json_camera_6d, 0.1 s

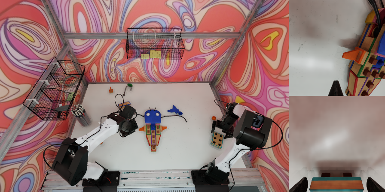R 500 258 908, -11 77 63, 88 37 -30, 84. L -68 214 850, 28 40 87, 87 -50 -5, 0. Camera 891, 0 -63 -78
{"right": {"position": [0.500, 0.258, 0.908], "rotation": [0.467, -0.522, 0.714, 0.878, 0.372, -0.302], "gripper": 0.084}, "left": {"position": [-0.068, 0.214, 0.850], "rotation": [-0.415, -0.767, 0.489, 0.866, -0.497, -0.046], "gripper": 0.000}}

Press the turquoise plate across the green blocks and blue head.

{"right": {"position": [0.495, 0.265, 0.909], "rotation": [0.453, -0.506, 0.734, 0.882, 0.376, -0.285], "gripper": 0.084}, "left": {"position": [-0.068, 0.214, 0.850], "rotation": [-0.415, -0.767, 0.489, 0.866, -0.497, -0.046], "gripper": 0.000}}
